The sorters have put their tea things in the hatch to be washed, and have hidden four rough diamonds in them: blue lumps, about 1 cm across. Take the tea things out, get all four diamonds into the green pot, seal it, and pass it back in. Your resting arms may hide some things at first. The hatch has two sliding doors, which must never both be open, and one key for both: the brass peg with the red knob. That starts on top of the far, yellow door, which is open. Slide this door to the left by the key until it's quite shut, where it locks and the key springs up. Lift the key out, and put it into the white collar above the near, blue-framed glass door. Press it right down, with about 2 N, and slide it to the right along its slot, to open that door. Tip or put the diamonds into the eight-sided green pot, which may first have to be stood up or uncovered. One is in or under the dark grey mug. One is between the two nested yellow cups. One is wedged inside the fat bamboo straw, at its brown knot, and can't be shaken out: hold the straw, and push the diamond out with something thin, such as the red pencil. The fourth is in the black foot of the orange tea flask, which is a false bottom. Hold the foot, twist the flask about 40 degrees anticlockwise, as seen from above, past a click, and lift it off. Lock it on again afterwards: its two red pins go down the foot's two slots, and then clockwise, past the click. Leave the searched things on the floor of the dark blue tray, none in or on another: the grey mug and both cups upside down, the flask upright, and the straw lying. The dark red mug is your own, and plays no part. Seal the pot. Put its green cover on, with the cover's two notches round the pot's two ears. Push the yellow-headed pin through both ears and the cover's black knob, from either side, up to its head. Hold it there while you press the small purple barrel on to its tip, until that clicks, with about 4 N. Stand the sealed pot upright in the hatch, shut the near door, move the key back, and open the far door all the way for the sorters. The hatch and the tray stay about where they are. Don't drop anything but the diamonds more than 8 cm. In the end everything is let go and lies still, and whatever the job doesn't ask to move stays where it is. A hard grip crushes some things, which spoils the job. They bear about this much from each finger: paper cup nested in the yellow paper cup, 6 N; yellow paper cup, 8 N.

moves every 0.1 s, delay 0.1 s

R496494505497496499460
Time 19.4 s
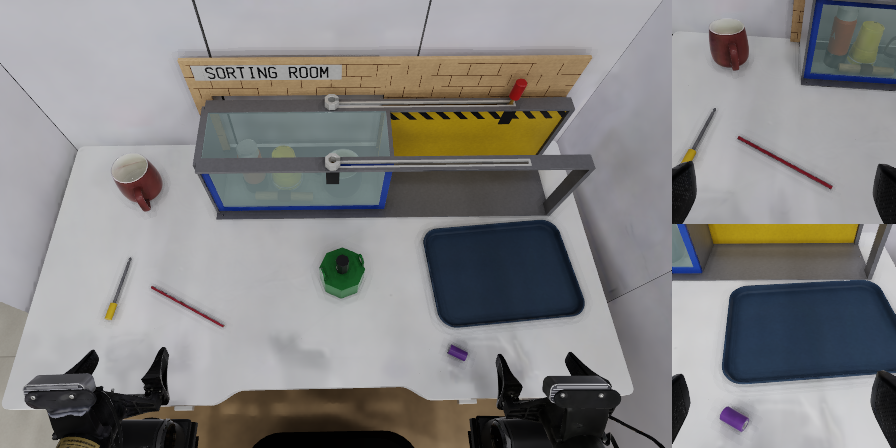C564 R578668273499550587600499501100 L425664276501549587600494502100

R492487510494492498460
R485479519491488496460
R480473525490484495478
R475472532489482495491
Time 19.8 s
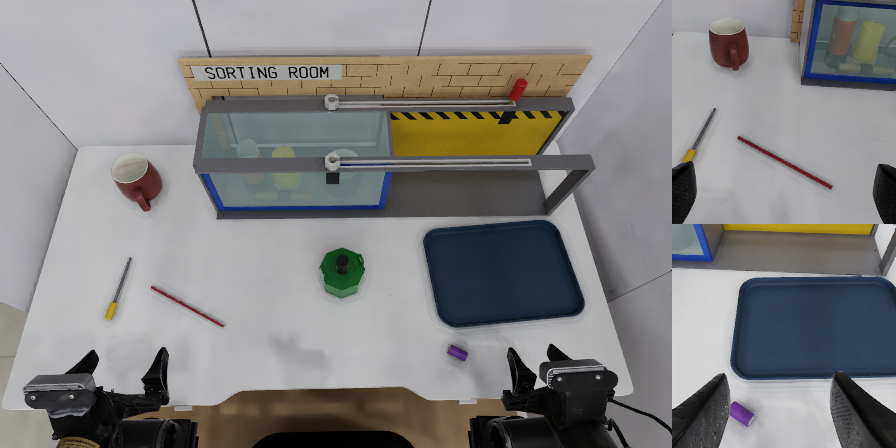C564 R576666275495556583600498507054 L425664276501549587600494502100

R471474536489481495500
R467479539490481495500
R464483541490481494500
R459488542491481494500
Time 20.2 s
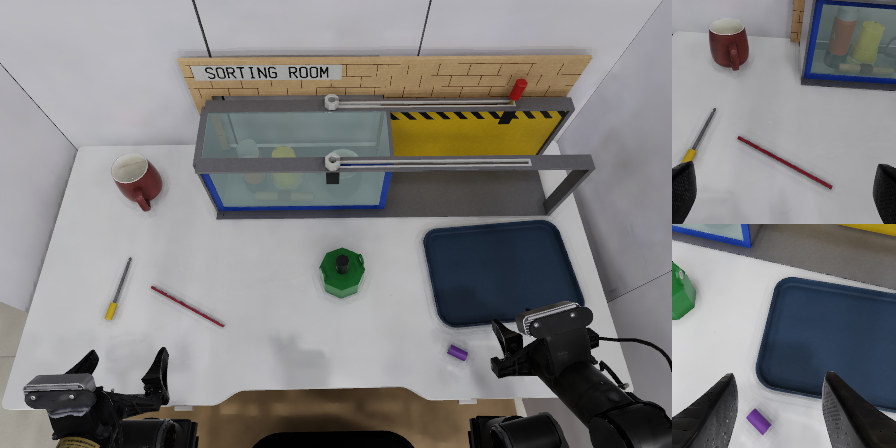C564 R567658287482570570595495530046 L425664276501549587600494502100

R456492543491481494500
R452499544491481494500
R449504543491481494500
R443513541491481494500
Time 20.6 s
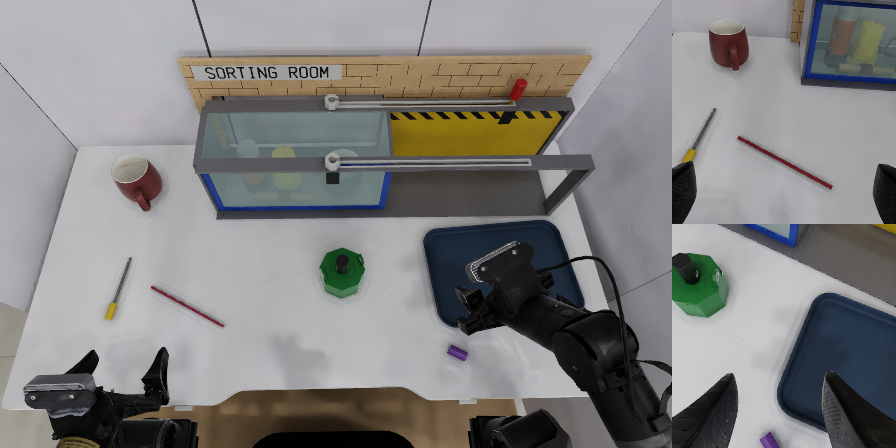C564 R553658301474580555587494549046 L425664276501549587600494502100

R440518539491481494500
R437526535491481494500
R436531531491481494500
R436536525492482495500
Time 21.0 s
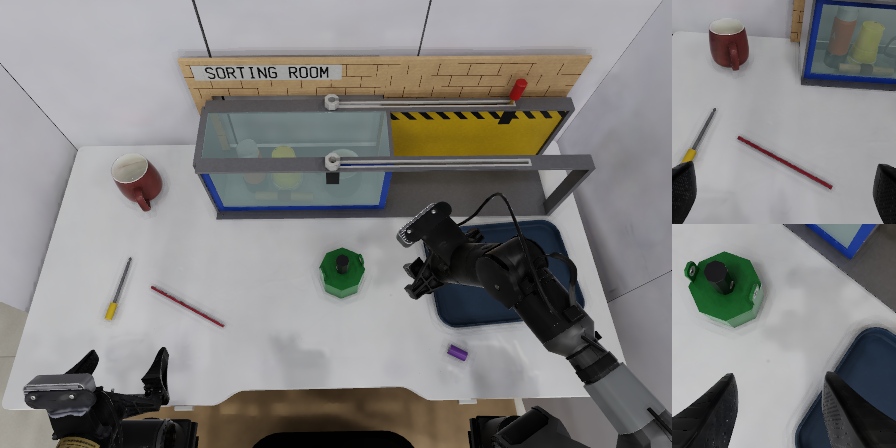C564 R534666313471588537574496567046 L425664276501549587600494502100

R437540521493482495500
R444539515494484496500
R451536510495486496500
R469521506497491498500
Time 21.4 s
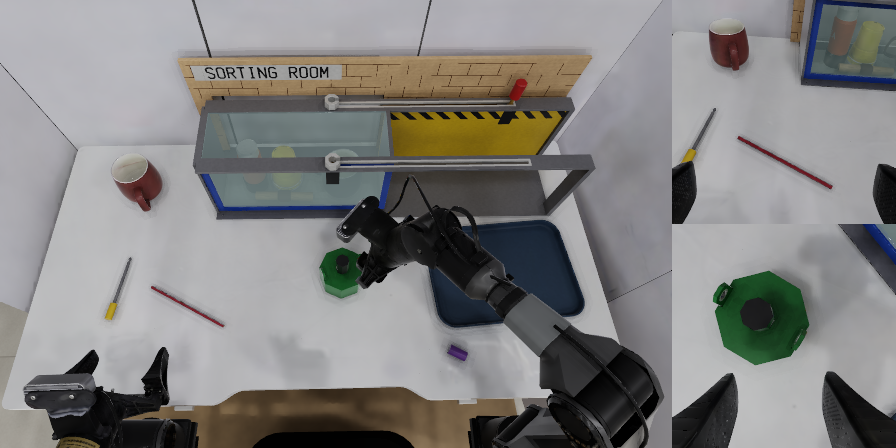C564 R518679319472593523562499578046 L425664276501549587600494502100

R483508504500495500500
R492498503
R495496502
R495496502
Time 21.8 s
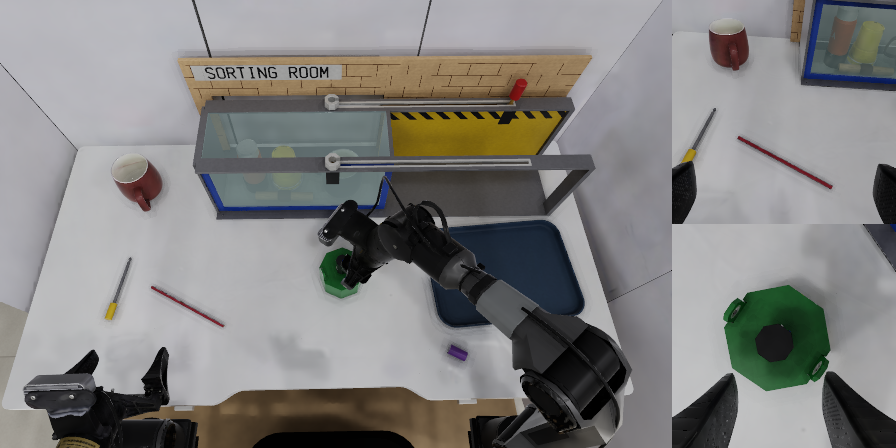C564 R511685320473594518557500582046 L425664276501549587600494502100

R495496502
R496497502
R498499501
hold
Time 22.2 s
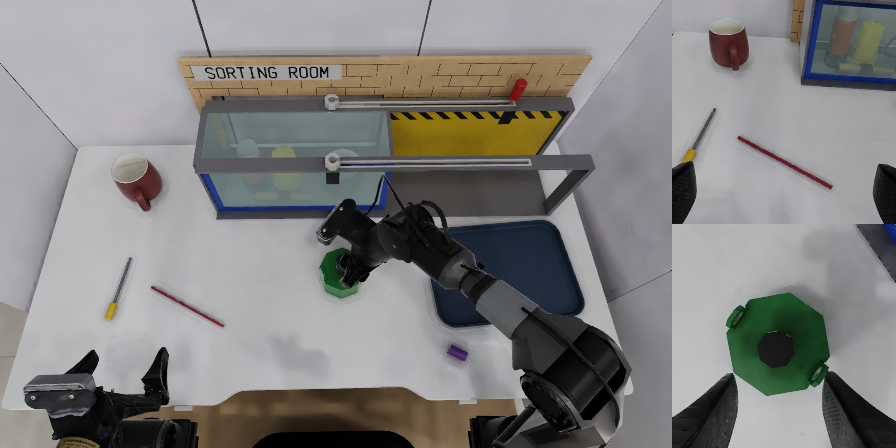C564 R510684321472594519556500583046 L425664276501549587600494502100

hold
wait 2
R498506501500498500500
R495512502500495500500
R492521503500490499500
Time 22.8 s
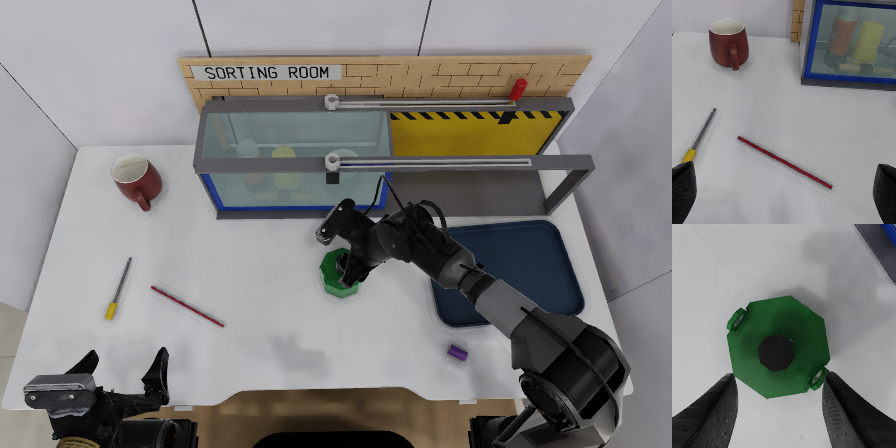C564 R509685321471594519555500584046 L425664276501549587600494502100

R490527504499487499500
R492528504499489499500
R493525503499493499500
R497518503
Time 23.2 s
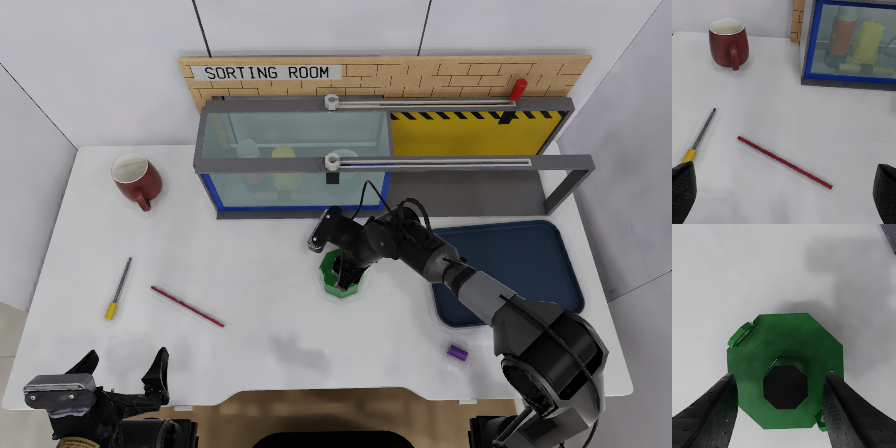C564 R505692322469594515543500590046 L425664276501549587600494502100

R499514502
R501509500
R503506499
R504505498
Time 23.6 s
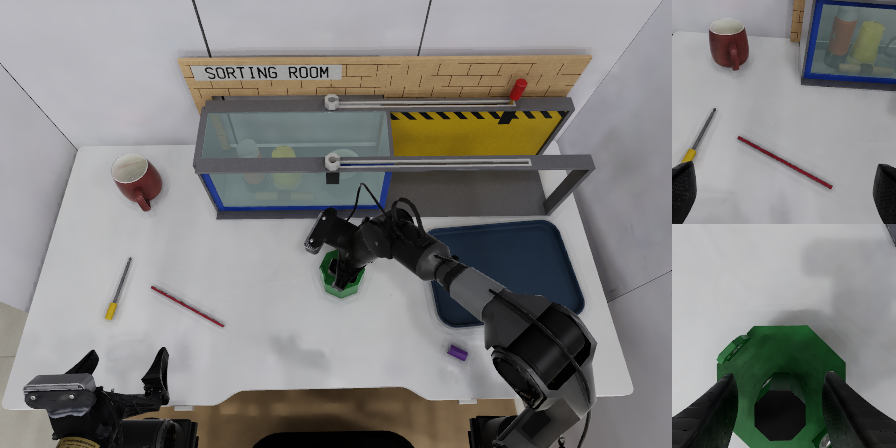C564 R504695323468594515542499591046 L425664276501549587600494502100

R504505498
R504504498
R504504498
R503504498
R502502498
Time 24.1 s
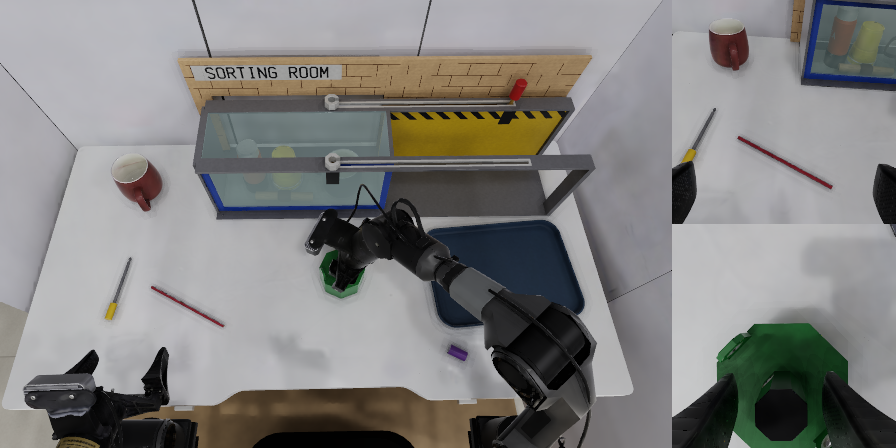C564 R504696323469594515542500591046 L425664276501549587600494502100

hold
hold
hold
R502499501500500501468
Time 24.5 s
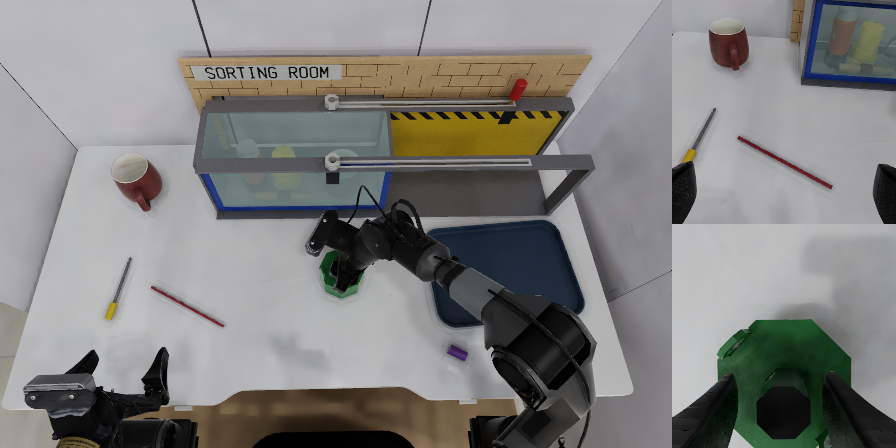C564 R504696323469594514542500591046 L425664276501549587600494502100

R502499502500501501468
R502498502501501500482
R501498501501500500491
R501498501501500500491
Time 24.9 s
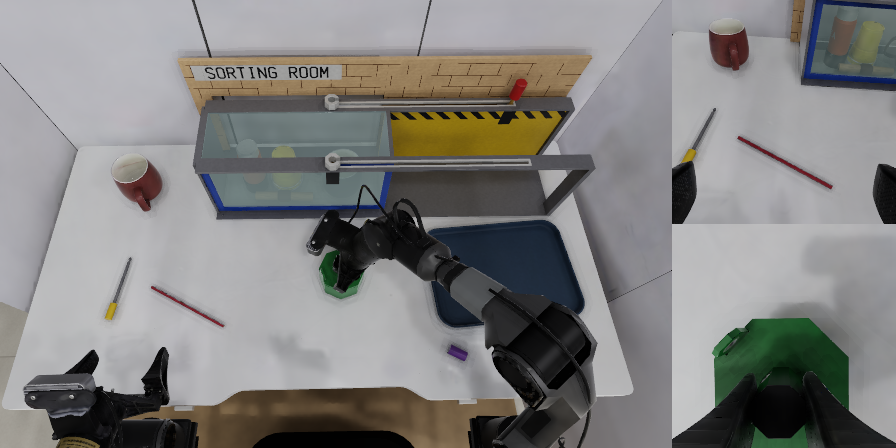C564 R505697323469594514542501591024 L425664276501549587600494502100

R501498501501500500491
R501494501
R501489501
R501483500
R501477500
R500472501
R499471502
R499473502
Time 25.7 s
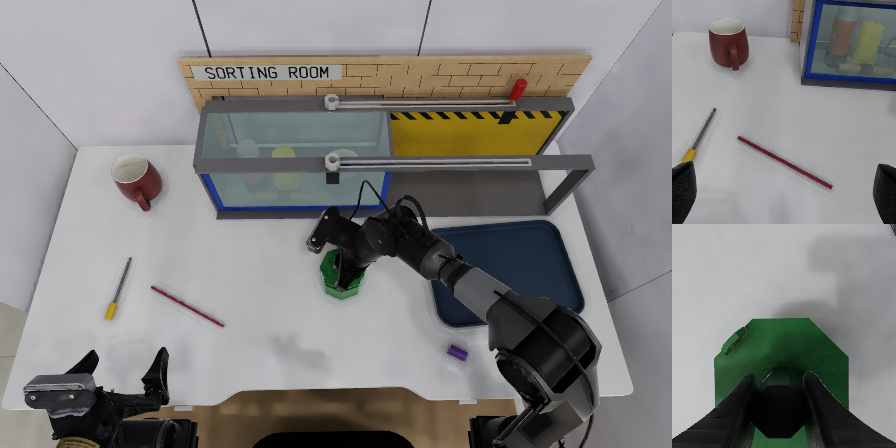C564 R505692322469594513542501591024 L425664276501549587600494502100

R500475502
R500481501
R500486501
R499490502
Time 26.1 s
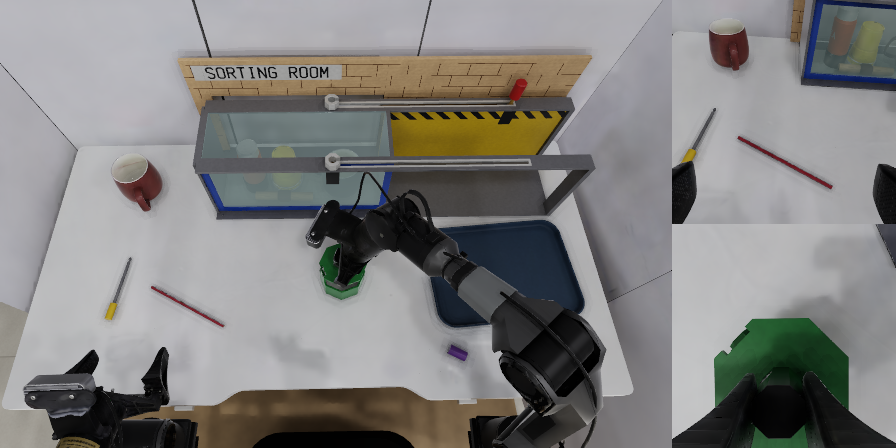C564 R505688322469594513542501591024 L425664276501549587600494502100

R499491502
R499491502
R499492502
R499495501
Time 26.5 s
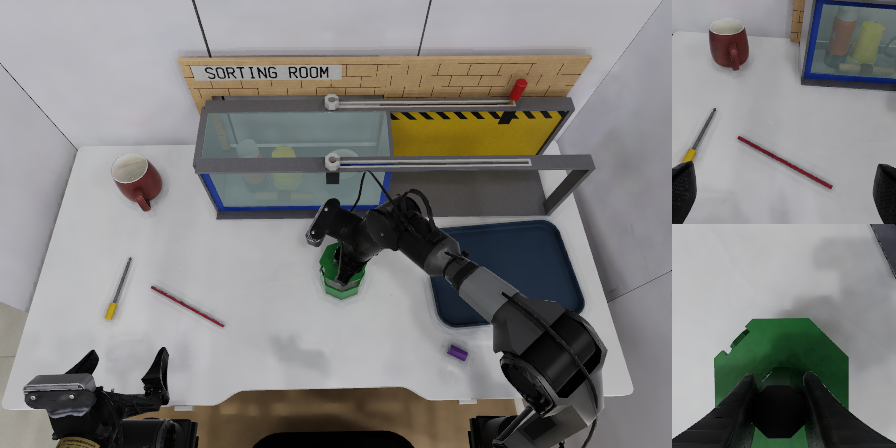C564 R505687322469594514542501591024 L425664276501549587600494502100

R500498501
hold
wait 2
R506498486500503500490 L504494506497504502500
R512497473499506499490 L508488512494508503500
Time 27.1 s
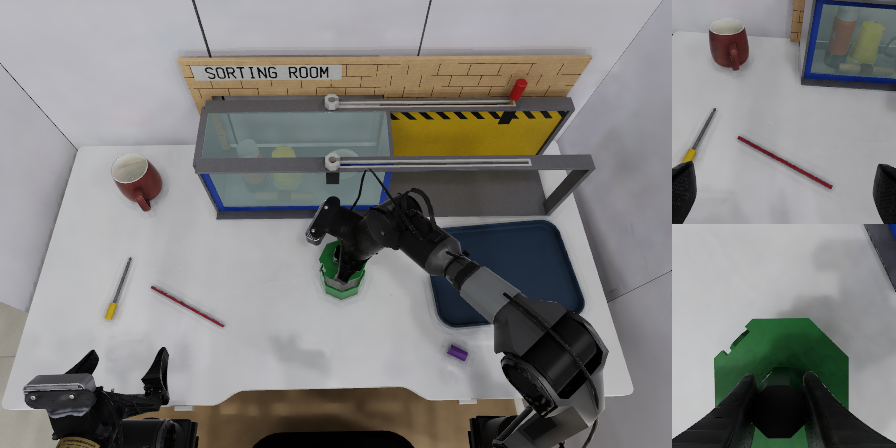C564 R505685323469594515543500590024 L425664276501549587600494502100

R524499454499511498490 L514482522490514505500
R532503441499514498490 L521477530488519506500
R539510437499515499490 L526478537488521507500
R542515438500516500490 L530480540489522507500
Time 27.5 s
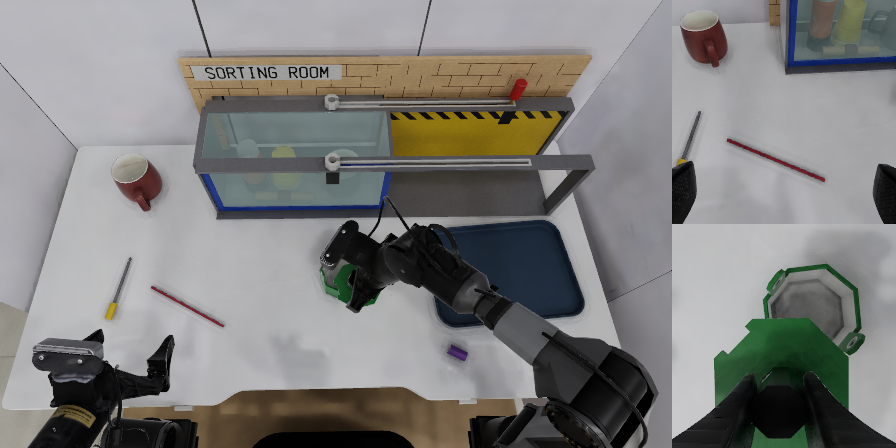C564 R514683307473595517553500585024 L429659282510560579599500488100

R543525444500515500490 L535485543489522507500
R543532449501514501490 L538488544490522507500
R539543457500511502490 L542494545490522507500
R535551462500509502490 L544499546491521508500
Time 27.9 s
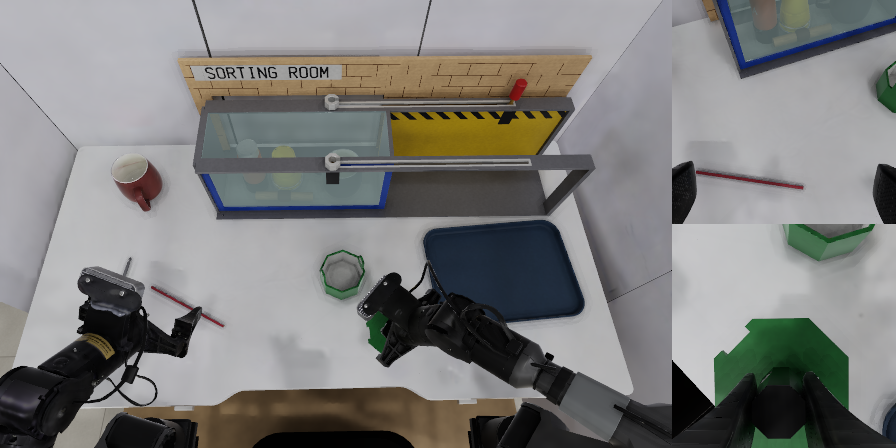C564 R528690288476595522566499575024 L440655295522572565593504464100

R523548475500505502490 L550506544491523508500
R513542485501503501490 L556512543491523507500
R504530494 L560520540490523507500
R501522498 L564526537490523507500
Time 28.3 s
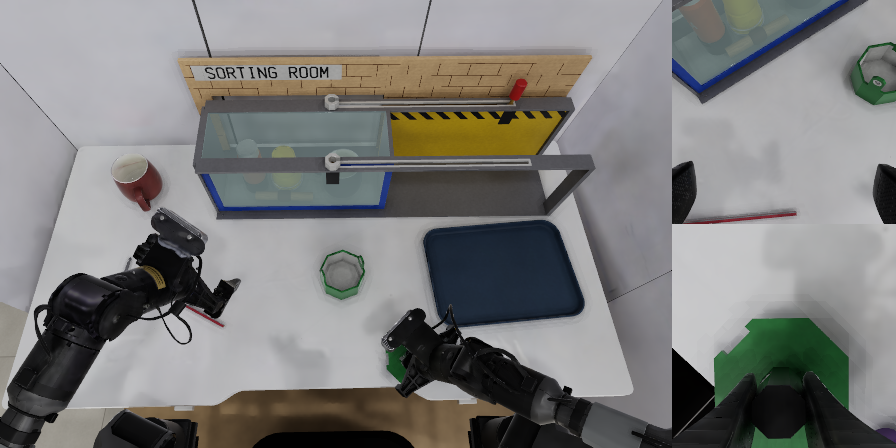C564 R536704280476594524571500570024 L455659309528582549581507442100

R500516499 L565533531491522507500
R501511498 L566537526492522507500
R502509498 L565541520492521507500
R503508497 L564544515493520506500
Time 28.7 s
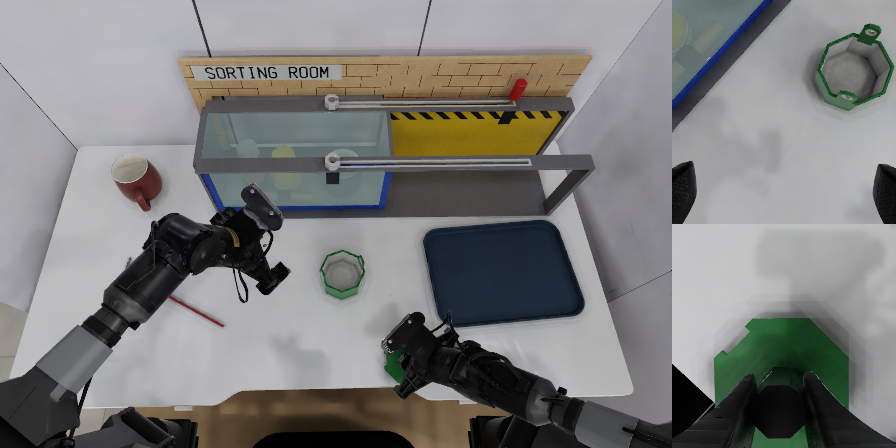C564 R536706280475593526571500570024 L475671319529591531563506423100

R503508497 L562548509493520506500
R503508497 L561551504493519506500
R502506498 L554548500494517505500
R501503498 L547544497495515504500
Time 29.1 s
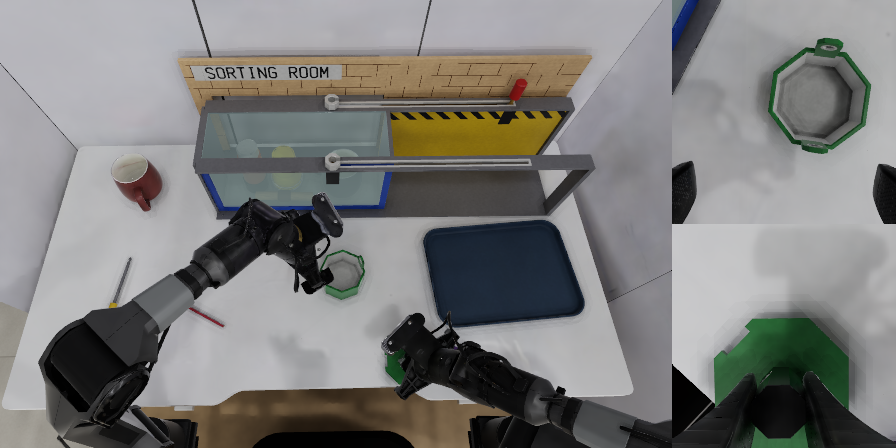C564 R536708280476594525571500570024 L494689322526595516544503410100

R501503499 L530526497497509501500
R501502499 L517511499499505499500
R501502499 L509500500
R501502499 L506497501
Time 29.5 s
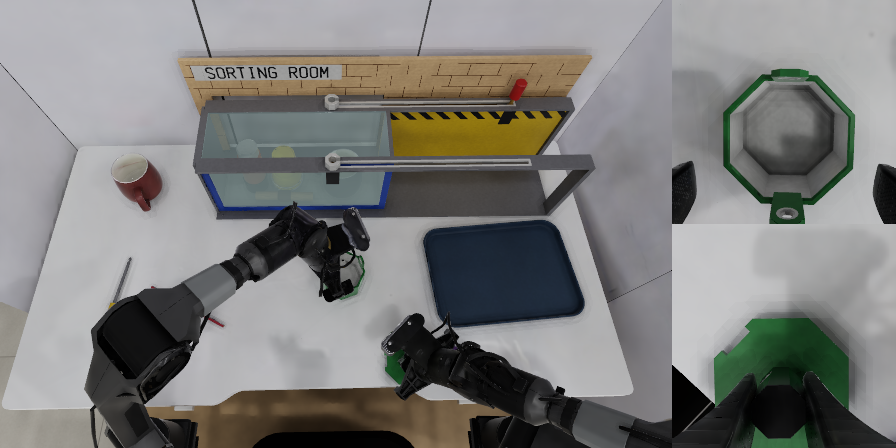C564 R536708280476594525571500570024 L502698321523597510535501406100

R501502499 L506497501
L506498500
L505498500
L503500499
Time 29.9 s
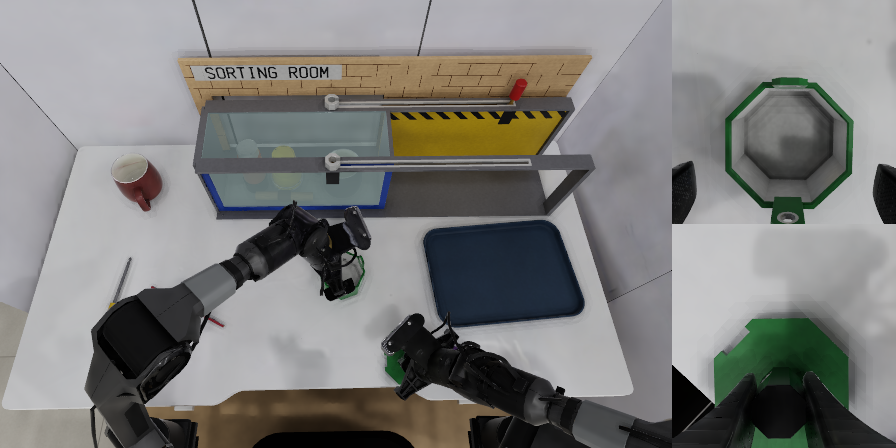C564 R536708280475594525571500570024 L503697321525596510535501406100

hold
hold
hold
hold
R501501499499500500522 L501506501
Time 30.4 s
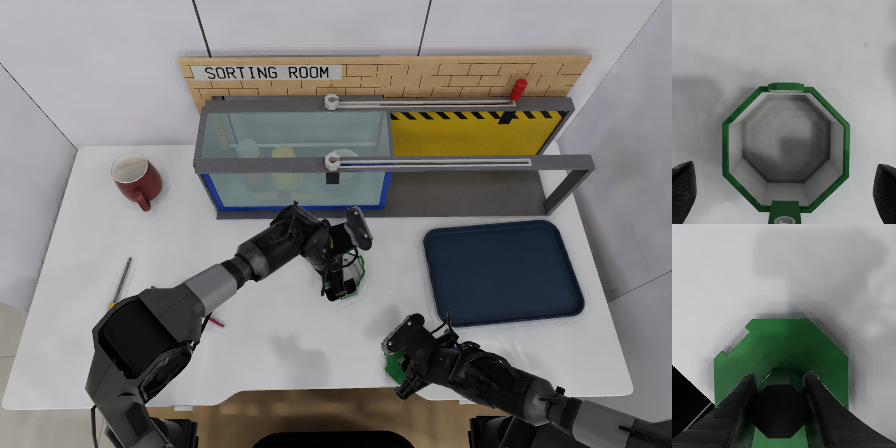C564 R536708280475594525571500571024 L504697321525596510535501406100

R501501499499500500522 L503513501
R501501499499500500515 L505522502
R499498500 L506530501
R501490499 L505531500
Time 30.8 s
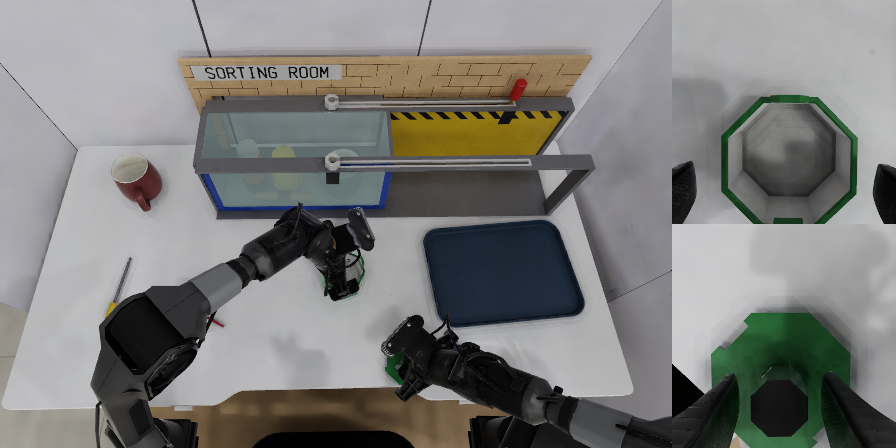C564 R536709279476594524570499571044 L505701322526596511535501406100

R503483497 L504529499
R506468495 L502521499
R507457494 L501516499
R505454495 L499510498
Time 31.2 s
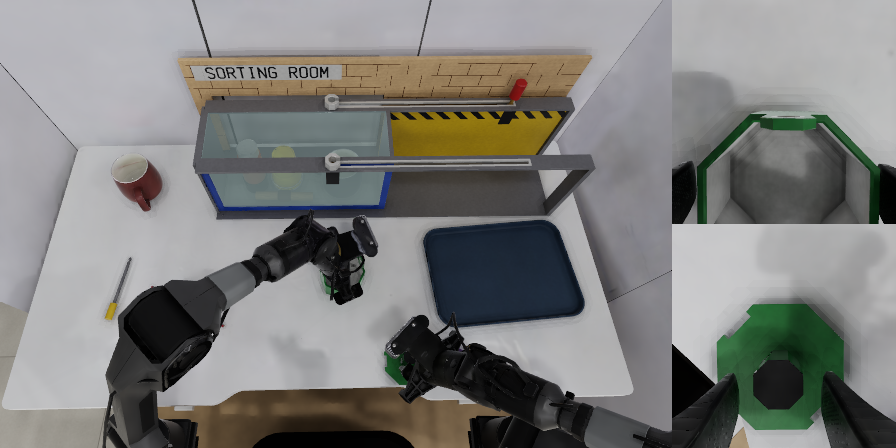C564 R538704278476594524571500571044 L507709323526596511534501406100

R503458496 L498507497
R501472498 L497505497
R500484499 L497504497
R499492499 L497504496
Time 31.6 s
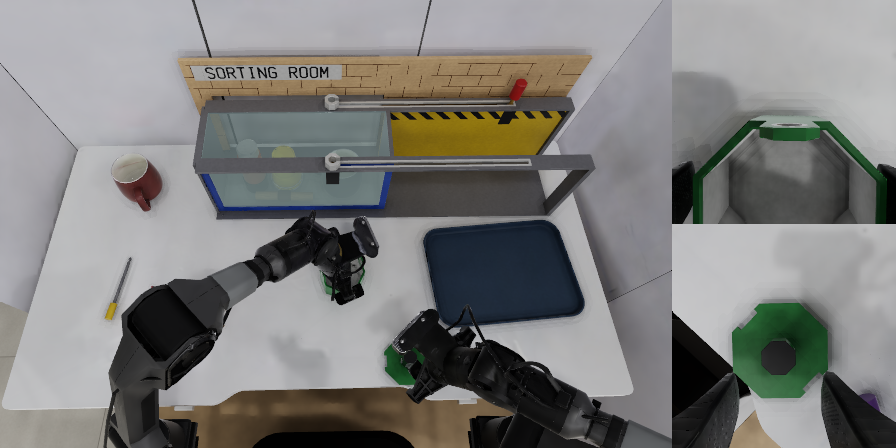C564 R539693277477594524571500570044 L508710323526596511534501406100

R498493500 L497503497
R498493500 L498502498
R498493500
R499494500
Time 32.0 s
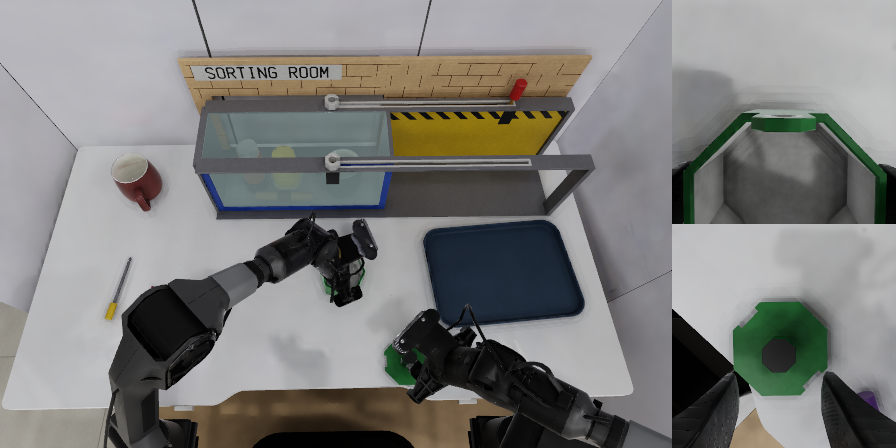C564 R539693277477594524571500570044 L507711322525596510534501406100

R499496500
hold
hold
hold
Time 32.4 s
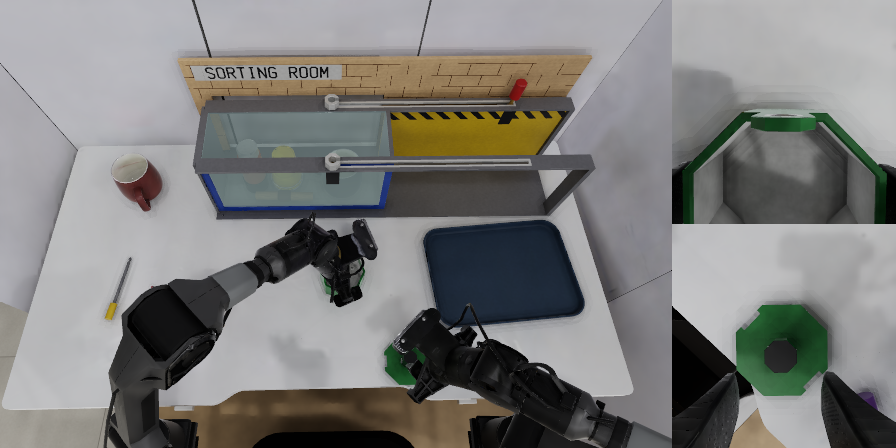C564 R539691277476594524571500571044 L507711322525596510534501406100

hold
R494493511502503502488 L500500500500500500476
R489486522504505505488 L500499500500500500476
R483475542507510509493 L500499500500500500487
R479467556509513512500 L500499501500500500491
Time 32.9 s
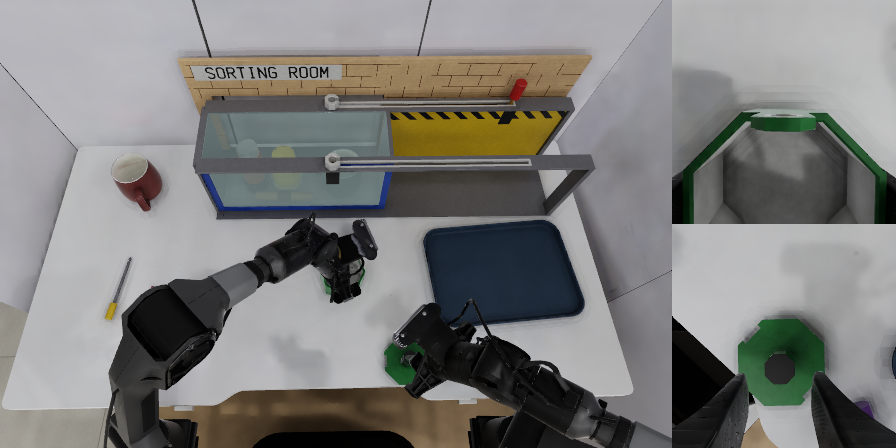C564 R537689279474593526572501570034 L507711322525596510534501406086

R481465567511514512500 L499500501500500500491
R484466571513514512500 L499500501500500500491
R492470574513514511500
R497471576514515511500
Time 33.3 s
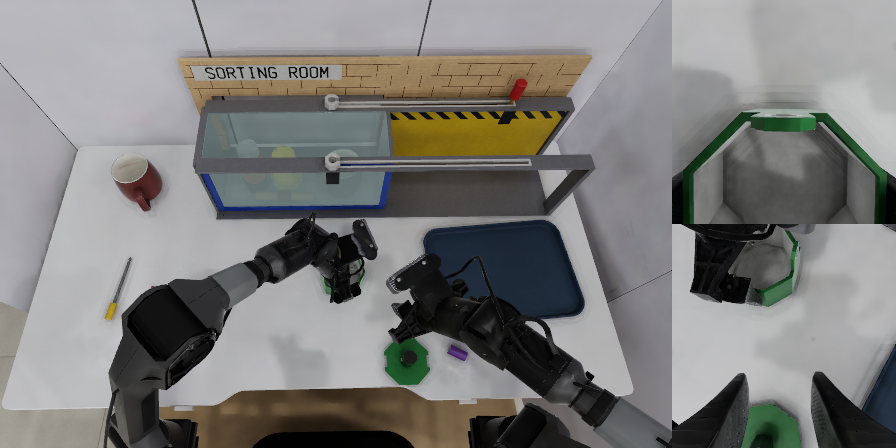C564 R531677301468584543582503557033 L507711322525596510534501406086

R505473578515515510500
R510475578515515509500
R518476577516514508500 L499493500
R523478575516514507500 L499486499
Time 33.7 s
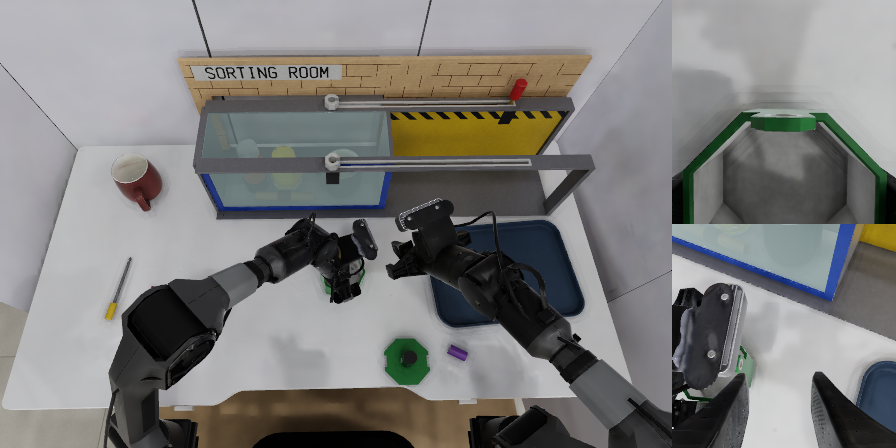C564 R532669322468575558590504544033 L507711322525596510534501406086

R531479573517514506500 L496483479499497500490
R536480572517515505500 L493481460500495500490
R542481569517515504500 L492489453501494499490
R546482566517515504500 L493499458502495498490
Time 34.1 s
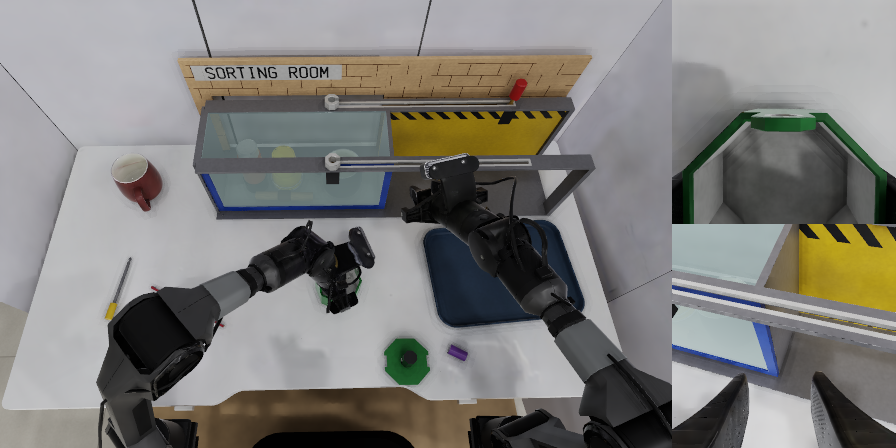C564 R541663346474561575595504530033 L505709316524597508536499407086

R553484561517514502500 L497504478503496498490
R557485558517514501500 L501505493503498498490
R562488553517514500500 L504500502503499498490
R565491550517515500500 L502499502503500498490
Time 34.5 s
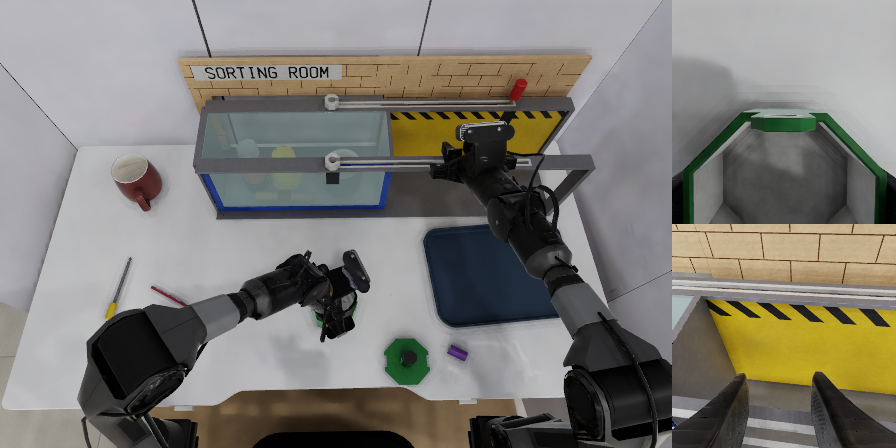C564 R557658366485546587599503515033 L502711305523597509540499408086

R569494544517515499500 L502499501
R572496539517515499500
R563497530515513499500
R554497522513511498500
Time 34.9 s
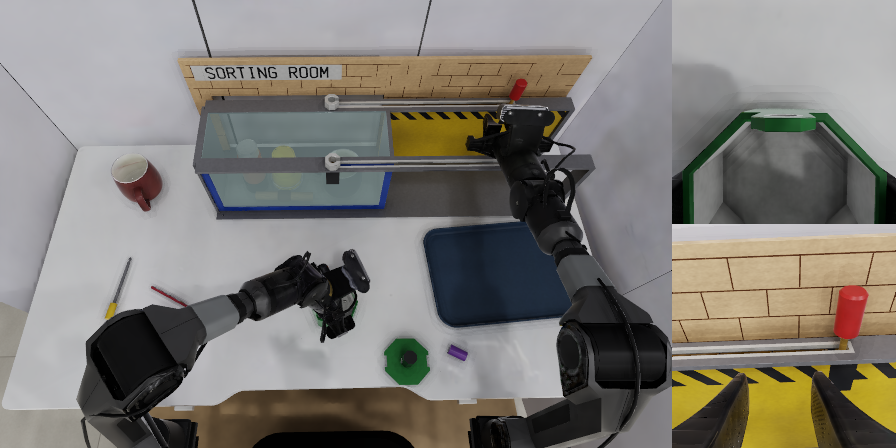C564 R581657381503529596600501496033 L503711306525596510540499408086

R532497513508506498500
R517497507505503499500
R507498503503501499500
R504498502
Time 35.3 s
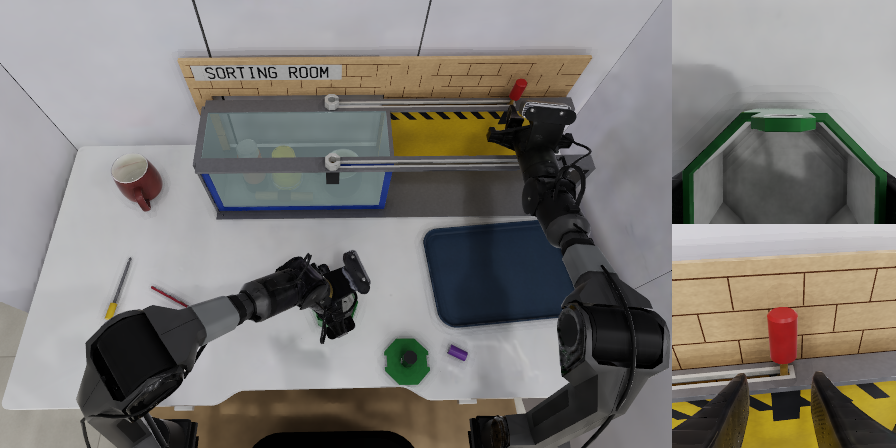C564 R591657385510522597599501490033 L503711306524596511540500408086

R504500502
R504500502
R503501501
hold
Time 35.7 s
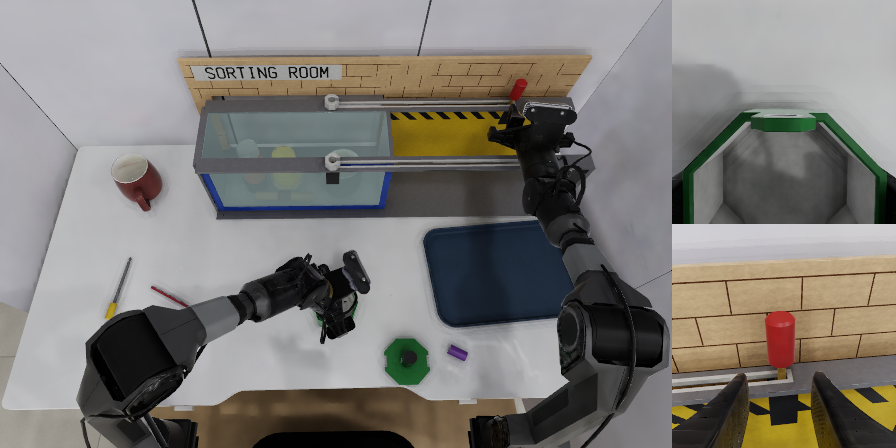C564 R592656386510521597599500490033 L503711306524596511540500408086

hold
hold
hold
hold
